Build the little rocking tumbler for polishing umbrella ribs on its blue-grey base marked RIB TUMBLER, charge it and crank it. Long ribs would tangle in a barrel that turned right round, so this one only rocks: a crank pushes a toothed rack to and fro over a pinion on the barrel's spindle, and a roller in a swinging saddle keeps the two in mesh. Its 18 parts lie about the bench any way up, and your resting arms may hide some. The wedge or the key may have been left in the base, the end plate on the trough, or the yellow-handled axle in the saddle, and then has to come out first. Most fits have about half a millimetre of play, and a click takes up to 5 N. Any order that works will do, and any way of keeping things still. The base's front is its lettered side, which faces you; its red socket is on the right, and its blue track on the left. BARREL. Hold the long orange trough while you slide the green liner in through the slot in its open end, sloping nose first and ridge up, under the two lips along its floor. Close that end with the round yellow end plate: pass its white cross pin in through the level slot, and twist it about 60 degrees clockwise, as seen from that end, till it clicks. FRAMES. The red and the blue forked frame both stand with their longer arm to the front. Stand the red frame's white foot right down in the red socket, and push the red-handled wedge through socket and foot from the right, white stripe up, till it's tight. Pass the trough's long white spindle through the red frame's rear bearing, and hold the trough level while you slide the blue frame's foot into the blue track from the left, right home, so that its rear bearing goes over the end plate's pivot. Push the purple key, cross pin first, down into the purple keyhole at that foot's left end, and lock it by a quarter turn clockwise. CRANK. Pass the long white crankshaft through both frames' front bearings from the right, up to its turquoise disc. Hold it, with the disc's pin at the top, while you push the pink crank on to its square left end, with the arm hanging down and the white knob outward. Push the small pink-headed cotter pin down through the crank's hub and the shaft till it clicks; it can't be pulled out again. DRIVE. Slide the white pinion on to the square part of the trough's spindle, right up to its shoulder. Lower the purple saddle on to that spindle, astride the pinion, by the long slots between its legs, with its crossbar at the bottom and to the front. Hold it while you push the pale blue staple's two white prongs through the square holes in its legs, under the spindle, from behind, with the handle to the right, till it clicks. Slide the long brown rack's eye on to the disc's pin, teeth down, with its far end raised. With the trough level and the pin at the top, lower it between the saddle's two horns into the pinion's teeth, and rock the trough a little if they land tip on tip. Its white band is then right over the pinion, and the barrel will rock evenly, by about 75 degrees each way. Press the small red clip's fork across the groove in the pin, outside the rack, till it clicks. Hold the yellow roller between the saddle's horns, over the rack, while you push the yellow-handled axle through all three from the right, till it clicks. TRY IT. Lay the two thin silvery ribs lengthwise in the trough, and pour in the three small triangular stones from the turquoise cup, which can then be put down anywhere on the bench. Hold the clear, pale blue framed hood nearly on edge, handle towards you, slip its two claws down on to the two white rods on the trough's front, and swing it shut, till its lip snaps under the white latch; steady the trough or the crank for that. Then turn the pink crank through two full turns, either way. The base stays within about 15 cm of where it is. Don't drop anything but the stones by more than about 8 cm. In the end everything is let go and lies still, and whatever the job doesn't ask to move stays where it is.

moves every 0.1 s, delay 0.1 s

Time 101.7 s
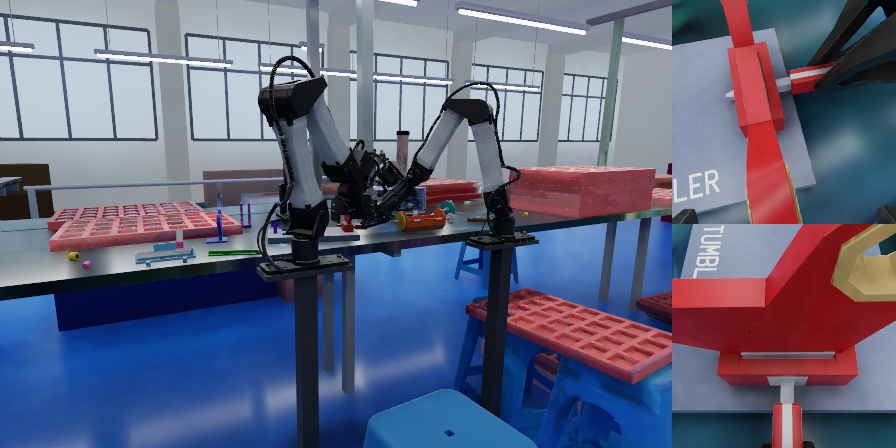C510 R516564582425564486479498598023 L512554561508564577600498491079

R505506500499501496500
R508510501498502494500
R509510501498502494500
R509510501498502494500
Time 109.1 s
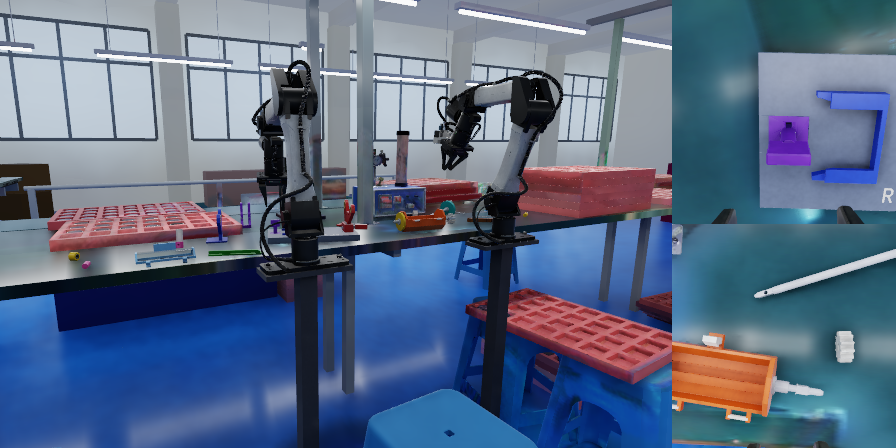C510 R595521619476590537587503549024 L451543572499598520599498517045

R509501495497502497500
R508502494497502497500
R507502495497502497500
R507502495497502497500
R507502495497502498500
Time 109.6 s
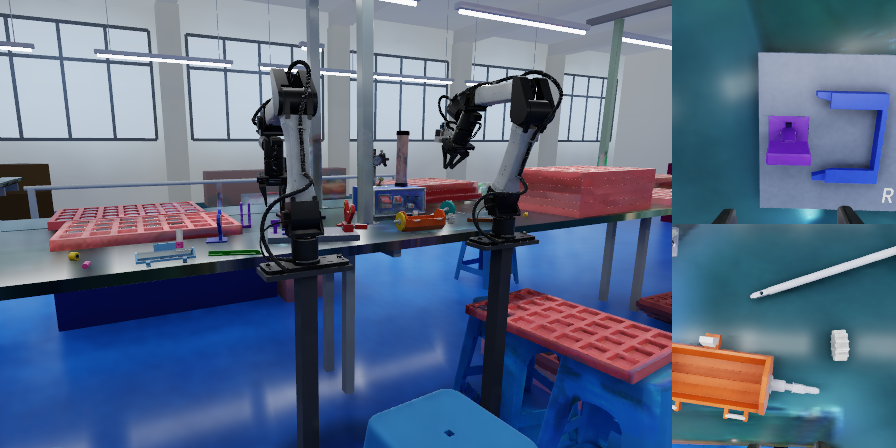C510 R596521619477590537587502549024 L451543572499598520599498517045

R506501495497501498500
R504501497
R502500498
hold
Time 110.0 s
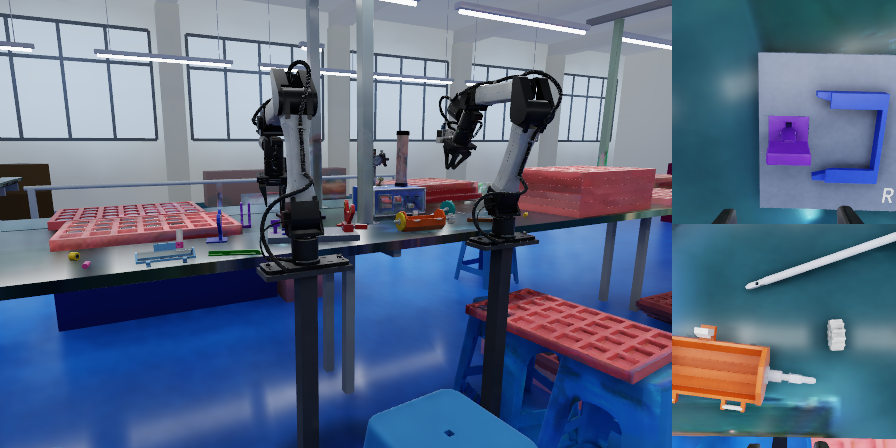C510 R597521617479591535588502548024 L451543572499598520599498517045

hold
hold
hold
hold
L499508503500501500511
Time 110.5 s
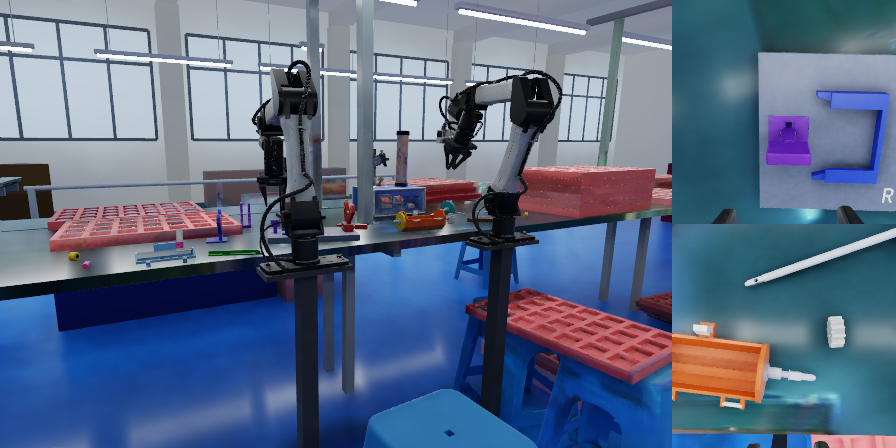C510 R597521617479591535588502547024 L451543572499598520599498517045

L498517507501502500511
L498525508500503500507
L497527511501503501500
L496520513503502501500
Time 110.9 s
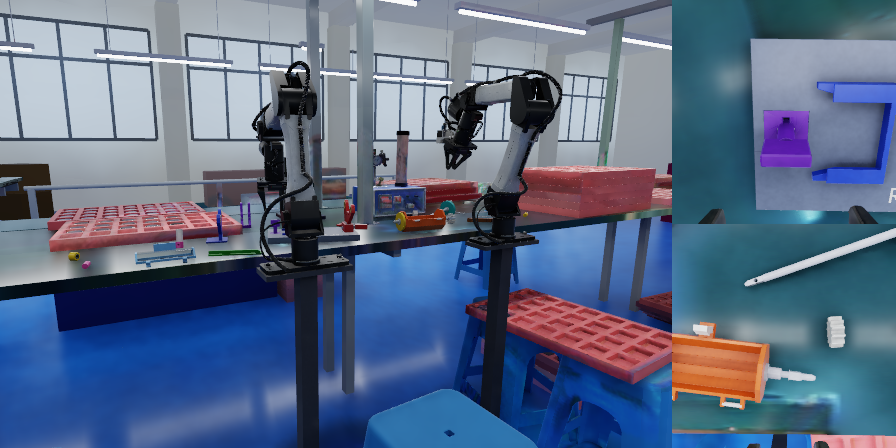C510 R597521617479591535588502547024 L452549570500599515599497515055

L496515514504501502500
L496512514505501502500
L496512513504501501500
L497511512503501501500
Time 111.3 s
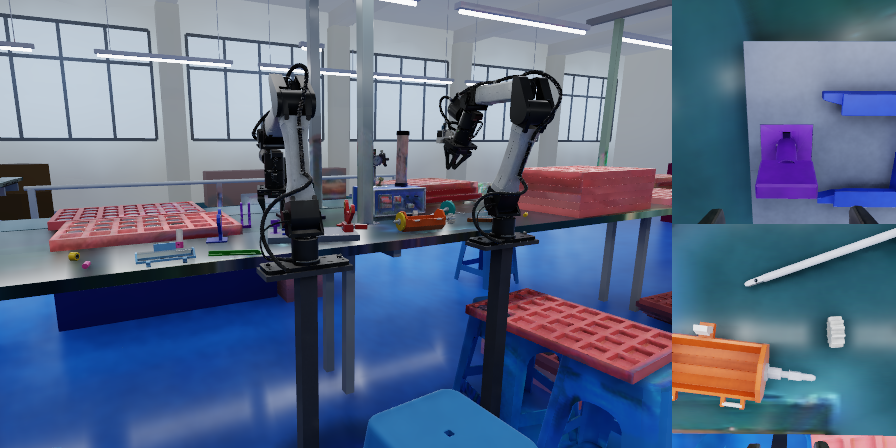C510 R597521617479591535588502547024 L452554571500599516599497515055

L497510512503501501500
L497510511503501501500
L498510508
L499510507502501501500
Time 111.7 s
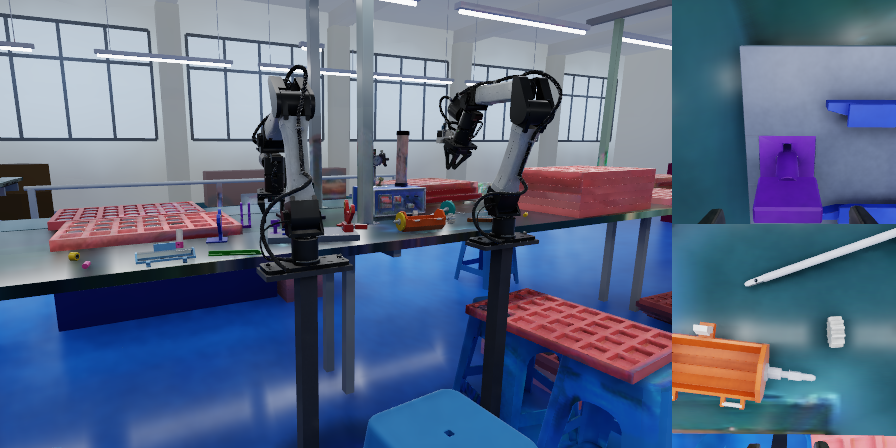C510 R597521617479591535588502547024 L452556571500599515599497515055

L498507508
L498504509
L498503510503500501500
L498502509503500501500
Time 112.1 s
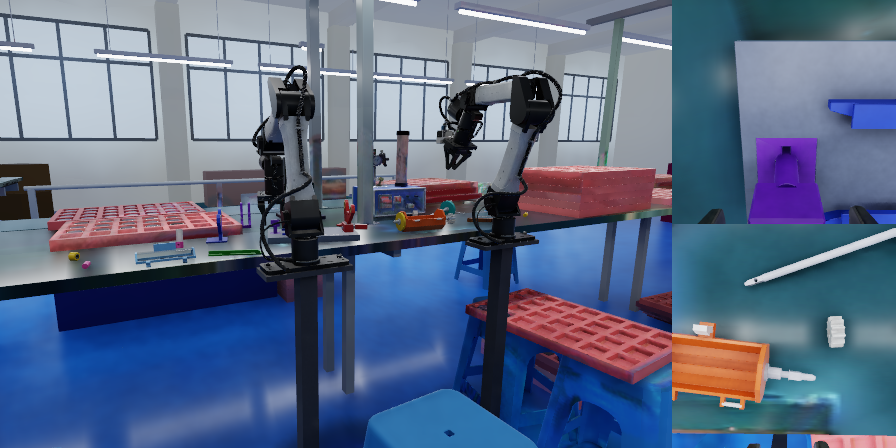C510 R597521617479592535588502547024 L452557571501599515599497515055

L498502509503501501500
L498502509
L498502508
L499501506
L499500504
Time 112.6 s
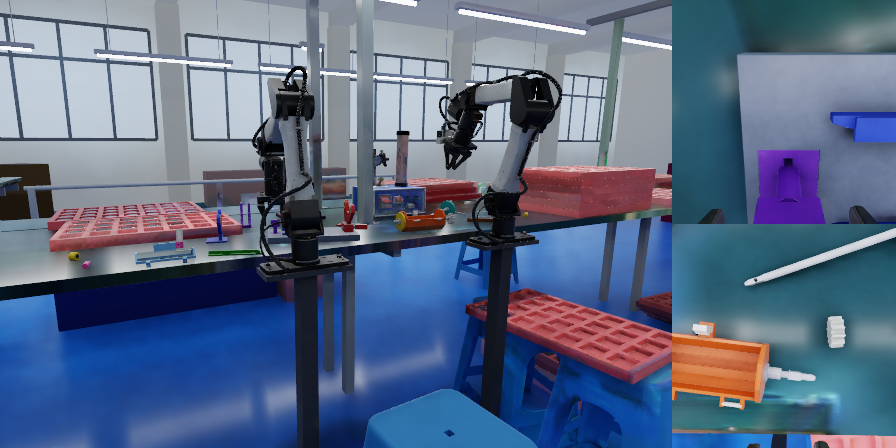C510 R597521617479592535588502548024 L451558572500599516599498515055

L500499502
hold
L500499500500500500460
L500499500500500500460
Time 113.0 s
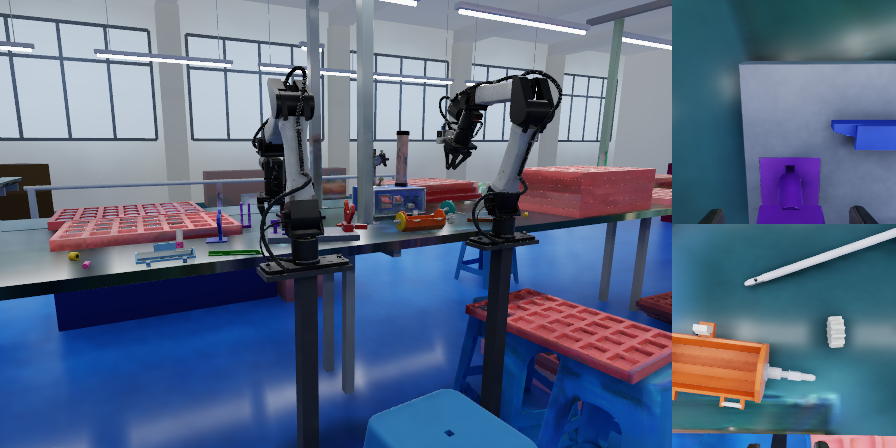C510 R597521617479592535588502548024 L451558573500599517599498514037

L500499500500500500463
L500499500500500500473
L500499500500500500473
L500499500500500500473
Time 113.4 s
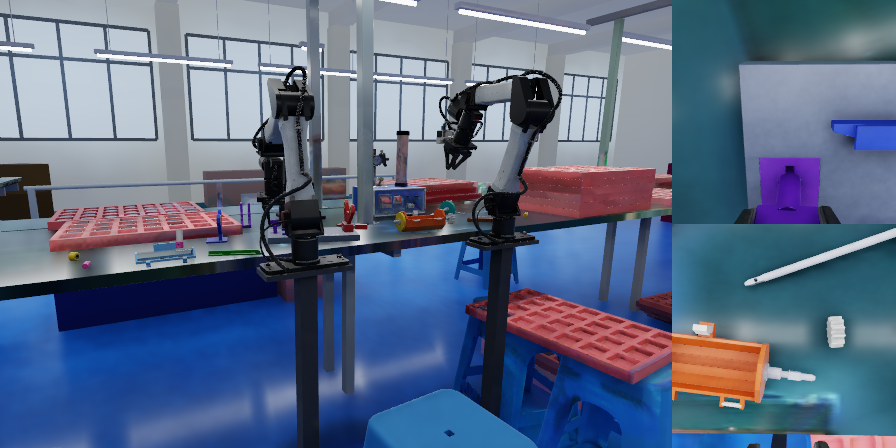C510 R597521617479592535588502548024 L451558573500598517599498514028

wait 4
L500500500500491500490
L499501499500483500490
L498501499500476500490
L498501498499472500490
L498501498499471501490
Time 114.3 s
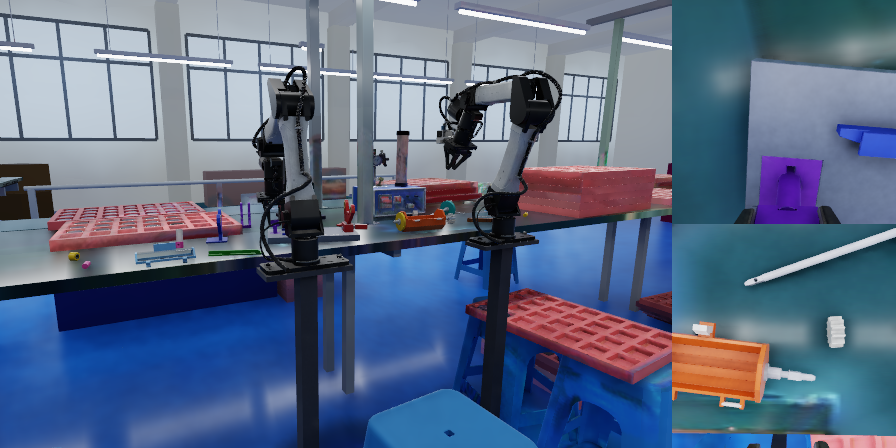C510 R597521617479592535588502548024 L451558573499598517596496529028

L498501498499471501490
L498501498499471501490
L498501497499471501490
L498501497498470502490
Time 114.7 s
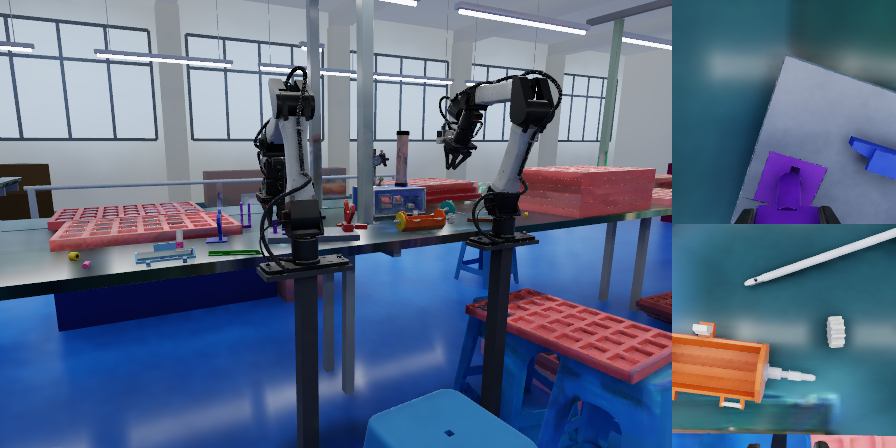C510 R597521617479592535588502548024 L451558573495598517586496550028

L498501497498470502490
L498501498498470502490
L498501499499471501490
L498501499499471501490
